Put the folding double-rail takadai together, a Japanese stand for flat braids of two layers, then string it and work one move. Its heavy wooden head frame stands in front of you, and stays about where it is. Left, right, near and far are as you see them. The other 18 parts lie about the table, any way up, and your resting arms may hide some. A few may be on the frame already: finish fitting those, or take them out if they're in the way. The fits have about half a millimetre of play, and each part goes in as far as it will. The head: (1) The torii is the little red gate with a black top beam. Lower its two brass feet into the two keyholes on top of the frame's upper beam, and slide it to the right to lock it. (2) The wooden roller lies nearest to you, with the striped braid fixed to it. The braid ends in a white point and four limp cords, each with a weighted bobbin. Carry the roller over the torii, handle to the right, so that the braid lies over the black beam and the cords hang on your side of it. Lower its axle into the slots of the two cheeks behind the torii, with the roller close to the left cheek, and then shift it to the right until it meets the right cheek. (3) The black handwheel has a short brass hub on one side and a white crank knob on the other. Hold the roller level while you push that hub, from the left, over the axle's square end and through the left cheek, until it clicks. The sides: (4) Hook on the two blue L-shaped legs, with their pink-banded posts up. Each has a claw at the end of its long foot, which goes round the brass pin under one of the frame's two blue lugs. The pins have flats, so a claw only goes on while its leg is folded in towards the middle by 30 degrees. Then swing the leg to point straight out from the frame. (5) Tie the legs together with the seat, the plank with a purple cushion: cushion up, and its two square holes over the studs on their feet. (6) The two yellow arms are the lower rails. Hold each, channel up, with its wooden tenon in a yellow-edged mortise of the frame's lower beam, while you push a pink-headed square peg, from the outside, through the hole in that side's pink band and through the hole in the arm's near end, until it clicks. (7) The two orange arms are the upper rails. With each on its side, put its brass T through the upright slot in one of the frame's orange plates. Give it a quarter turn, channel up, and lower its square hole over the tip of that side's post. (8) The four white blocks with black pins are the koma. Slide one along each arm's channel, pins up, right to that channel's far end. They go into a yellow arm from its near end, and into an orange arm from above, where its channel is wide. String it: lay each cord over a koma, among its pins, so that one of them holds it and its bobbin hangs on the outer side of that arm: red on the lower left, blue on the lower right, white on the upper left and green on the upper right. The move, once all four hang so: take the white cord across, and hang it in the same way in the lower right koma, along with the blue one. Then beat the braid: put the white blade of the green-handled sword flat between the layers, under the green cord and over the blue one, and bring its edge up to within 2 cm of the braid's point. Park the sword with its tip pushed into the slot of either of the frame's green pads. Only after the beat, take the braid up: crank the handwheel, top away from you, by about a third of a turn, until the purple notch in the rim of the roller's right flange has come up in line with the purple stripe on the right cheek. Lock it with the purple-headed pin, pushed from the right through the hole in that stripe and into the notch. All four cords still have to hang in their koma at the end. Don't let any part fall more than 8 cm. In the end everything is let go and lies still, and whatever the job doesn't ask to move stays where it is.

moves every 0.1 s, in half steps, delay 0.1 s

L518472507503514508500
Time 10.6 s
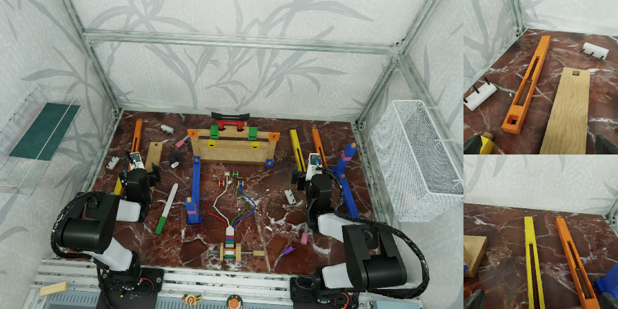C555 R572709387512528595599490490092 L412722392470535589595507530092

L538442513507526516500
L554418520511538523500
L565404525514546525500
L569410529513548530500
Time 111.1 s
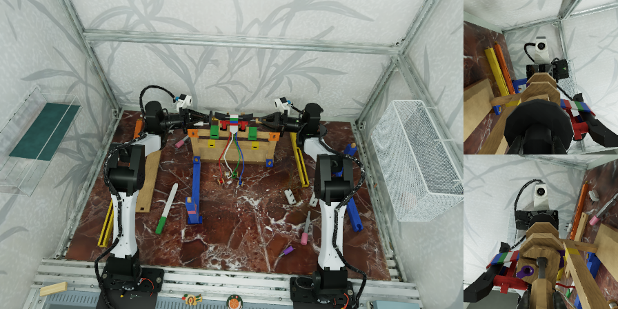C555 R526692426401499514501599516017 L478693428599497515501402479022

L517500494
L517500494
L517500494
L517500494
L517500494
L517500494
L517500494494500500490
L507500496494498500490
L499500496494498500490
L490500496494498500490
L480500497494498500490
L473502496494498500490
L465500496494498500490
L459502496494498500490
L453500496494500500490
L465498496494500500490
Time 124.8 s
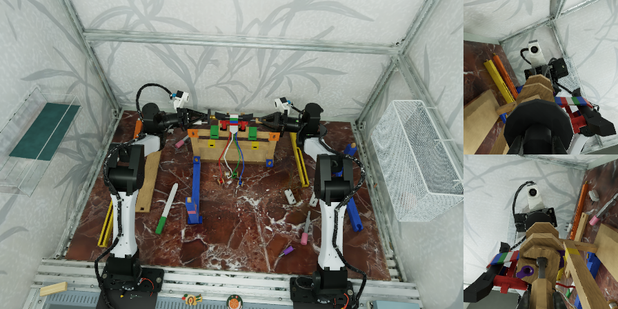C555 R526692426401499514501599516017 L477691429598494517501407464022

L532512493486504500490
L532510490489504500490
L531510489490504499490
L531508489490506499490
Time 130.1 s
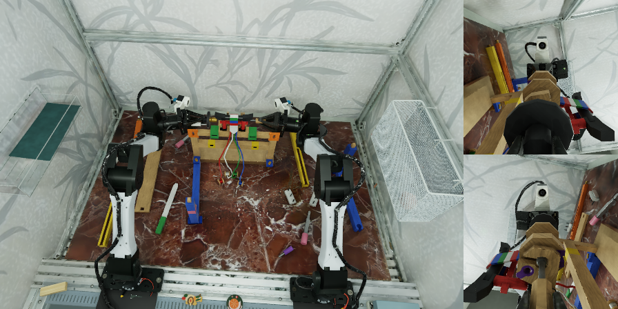C555 R526692426401499514501599516017 L476693428599497515500402482022

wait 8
L503500500
L504498501501498499490
L504498501
hold
L504498501
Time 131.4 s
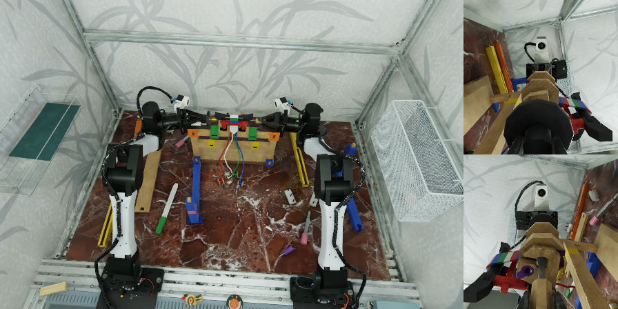C555 R526692426401499514501599516017 L476693428599497516500401484022

L507498501
L510498501
L513500501
L514500500
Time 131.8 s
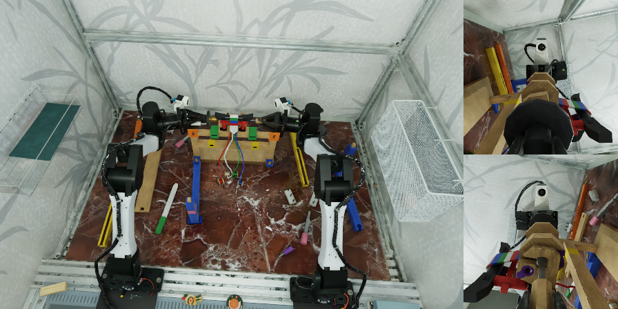C555 R526692426401499514501599516017 L476693428599497517500401483022

L517500500
L517500500
L514500500
L514500500
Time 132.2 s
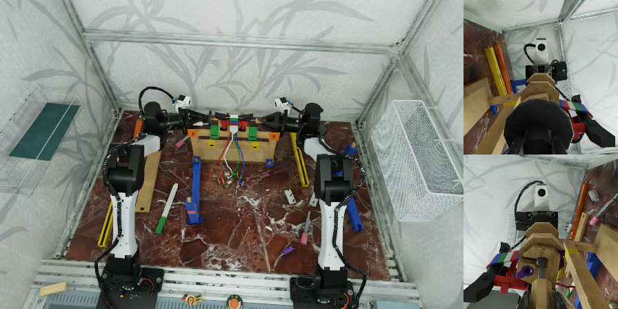C555 R526692426401499514501599516017 L478692428599497517500401483022

L516500499
L516500499
L514500500
L514500500
L511500500
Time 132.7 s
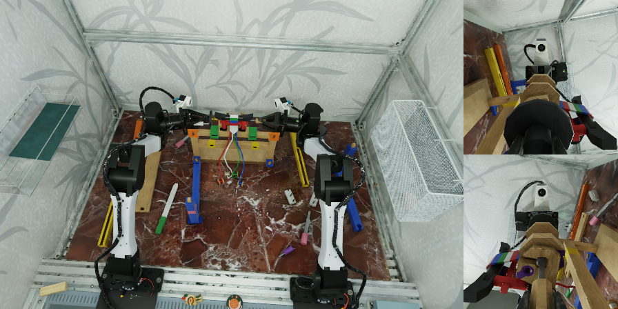C555 R526692426401499514501599516017 L479693428599497517500401484022

L508500500
L508500500
L508500500
L508500500
L506500500
L506500500
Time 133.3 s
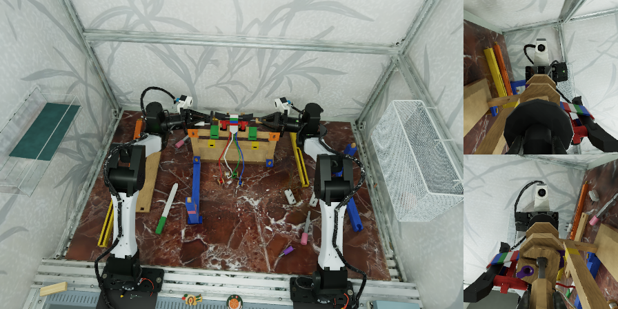C555 R526692426401499514501599516017 L479692428599497517500401483022

L506500500
L506500500
L506500500
L506500500
L506500500
hold
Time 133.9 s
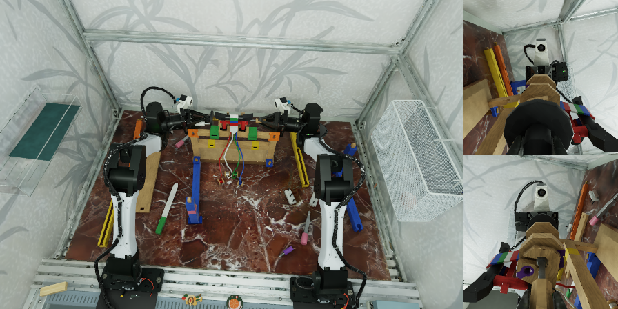C555 R526692426401499514501599516017 L479692428599497517500402482022

hold
hold
hold
hold
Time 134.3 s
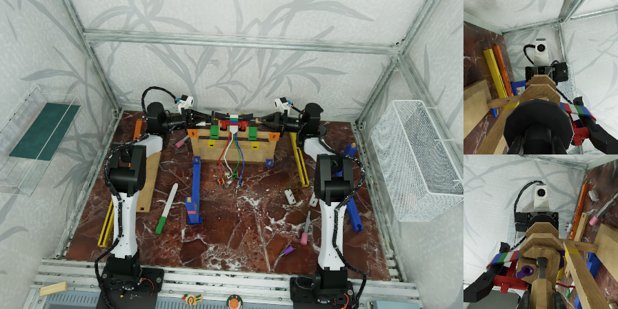C555 R526692426401499514501599516017 L480692428598497517500402482022

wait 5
L501500501
L507500501
L511500500
L517500500
L523500497
L527500496
L528500494501504501490
L525500491
L523500491
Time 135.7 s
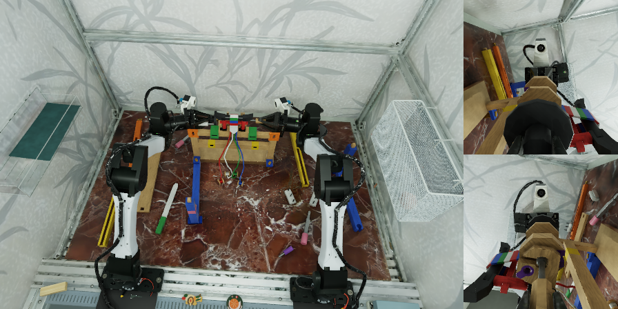C555 R526692426401499514501599516017 L483692428598497517500402481022

L521500490499506501490
L521500487499506501490
L521500487499508501490
L524500484499508501490
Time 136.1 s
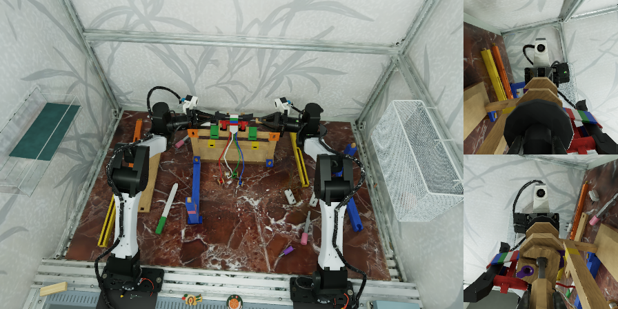C555 R526692426401499514501599517017 L485692428598497517500402481022

L527500482499510501490
L532500479499510501490
L537500477499512501490
L537502477499512501490
L535500479499512501490
L537502477499512501490
L535502479499512501490
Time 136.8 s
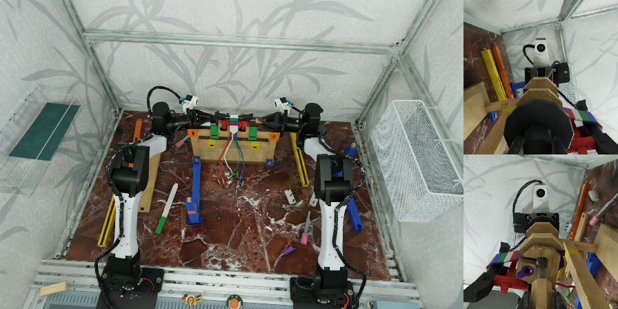C555 R526692426401499514501599517017 L485692428598497517501402481022

L535500479497512500490
L535500479497512500490
L535502479497512500490
L535502479497512500490
R493498496500498500490 L516510490496506501490
R484496493503496500490 L494516503493500501490
R484496493503496500516 L496516501493500501516
R484496493503496500516 L497516500493500501516
R484496493503496500514 L499516501493500501514
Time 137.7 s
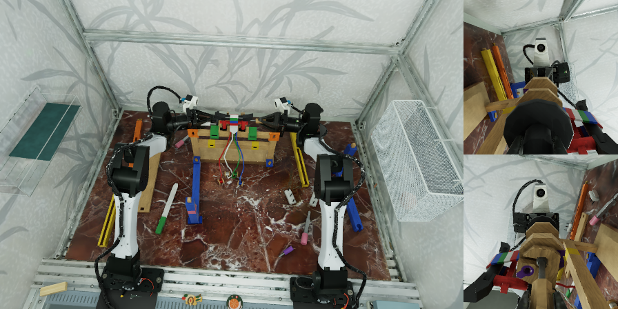C555 R526692426401499514501599517031 L485692428598497517501402481036

R484496493 L497516500493500501500
R484496493 L499516501493500501500
R489496494 L499516501493500501500
R520498494501508501500 L469508509496500501500
R549500493501520504500 L444502517
R551496494500520503500 L446502514
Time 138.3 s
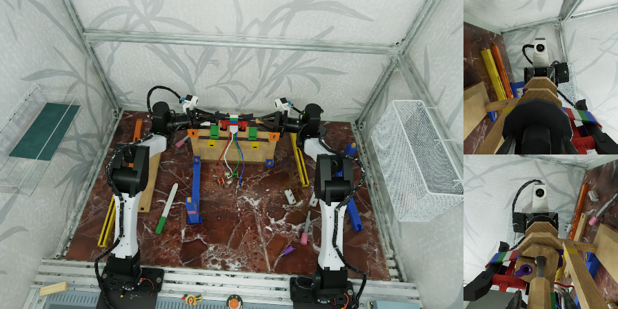C555 R526695425401498515501599517032 L484691428599497516500402479037

R566484498499526501500 L444484523492496503514
R578486504497532500500 L455470526486492503514
R569488501496532499500 L468464521483492503508
R559490503497532492518 L480446517480488506500
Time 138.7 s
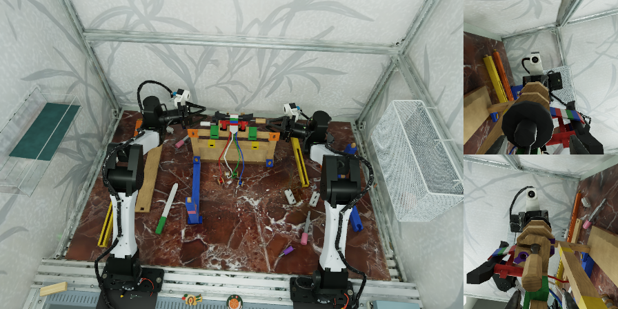C555 R536696423404499527503599514032 L476687432598498519502402480050

R544486501497530486518 L486426514479482507500
R535484496494530480510 L492408514477478509500
R534488491491532475500 L493402501476470516500
R540500489487534470500 L494412486473464521500
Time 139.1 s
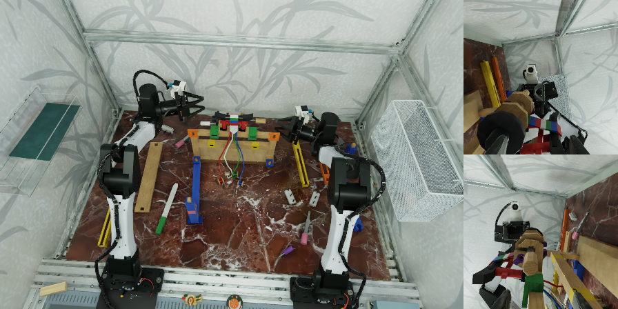C555 R542694423409506541512599511049 L475673435596502528506401486050

R534510491487528476500 L493452482473470521500
R541518490484532473500 L496482462473470527500
R544522487483536472500 L493506448470468533500
R548520483480538469500 L493536428468468541500
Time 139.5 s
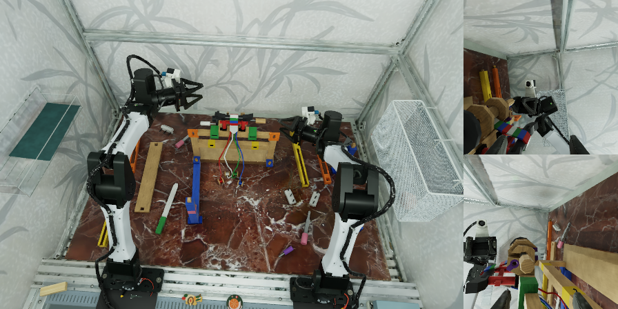C555 R546696422418521553525597501049 L475661430590514541518402494050

R552508484483540466500 L491550412469470545500
R544502490489530475500 L490556431475478537500
R544508487487530473500 L487574436473482538500
R544514484484532473500 L486590435472484543500
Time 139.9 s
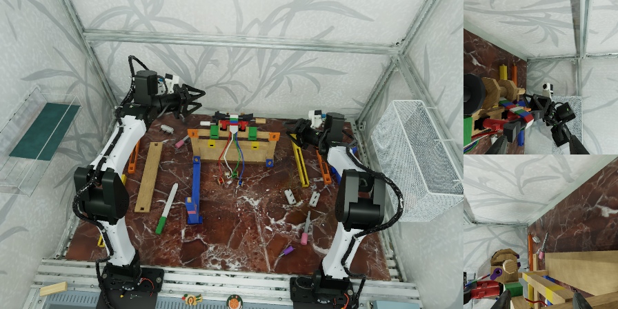C555 R552697420431535564538592491049 L477661418582531549534406502050

R538512484486528477500 L486588443473486538500
R540504483487530476500 L488586432475490540500
R544502484489534472500 L488580427476494544500
R534502483490528479500 L487574436478494537500
